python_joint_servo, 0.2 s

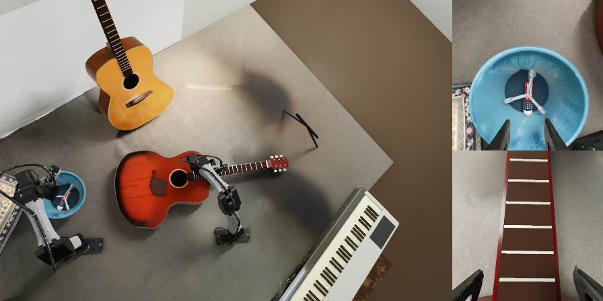R joints 31 124 101 -86 37 119, 351 -306 100, 8 -64 -77, -99 -15 2, 92. L joints 27 82 82 -78 15 47, 269 490 211, 31 -13 -94, -36 -93 1, 34. Camera 7 0 1664, 29 -22 -93, -6 -98 21
right.servo_j([0.540, 2.158, 1.756, -1.502, 0.638, 2.070])
right.gripper.move(0.092)
left.servo_j([0.474, 1.430, 1.432, -1.354, 0.262, 0.820])
left.gripper.move(0.034)

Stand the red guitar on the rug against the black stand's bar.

right.servo_j([0.540, 2.158, 1.755, -1.501, 0.638, 2.070])
right.gripper.move(0.088)
left.gripper.move(0.035)
